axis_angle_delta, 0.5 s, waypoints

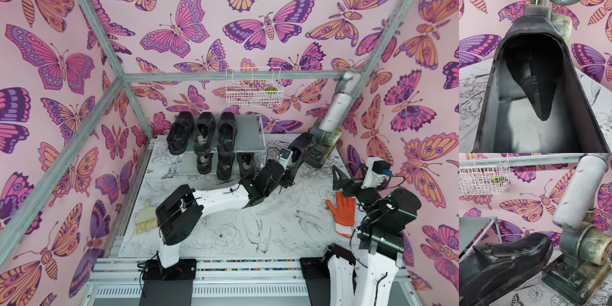R 233 -326 351, 99 10 -4, 10 -99 -4, 92. L 325 -165 239, 72 -64 -27, -64 -76 10, 70. Camera -127 65 868, 64 0 -77, -1 -100 -1

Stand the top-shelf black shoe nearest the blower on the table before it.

right position: 0.0 0.0 0.0; rotation: 0.84 0.49 0.24 0.1
left position: -3.5 -3.9 -9.5; rotation: -0.15 -0.52 -0.84 14.0; gripper: 2.8
